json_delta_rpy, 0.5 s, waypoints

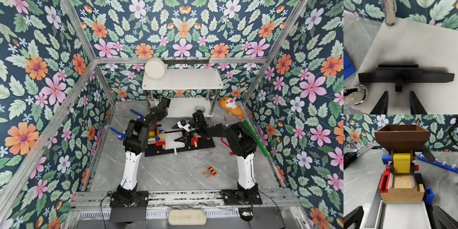R 352 52 115, -13 96 -23, 99 13 -1, 94. L 566 166 102, 70 21 -68, 27 -96 -1, 30. Camera -125 84 908, 63 -1 -78, -2 -100 0

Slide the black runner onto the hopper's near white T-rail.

{"right": {"position": {"x": 0.1, "y": 0.1, "z": 0.1}, "rotation": {"roll": 0.0, "pitch": -0.1, "yaw": 0.0}, "grip": 1.00}, "left": {"position": {"x": 9.6, "y": 3.3, "z": -9.8}, "rotation": {"roll": 0.2, "pitch": 0.3, "yaw": -0.1}, "grip": 0.34}}
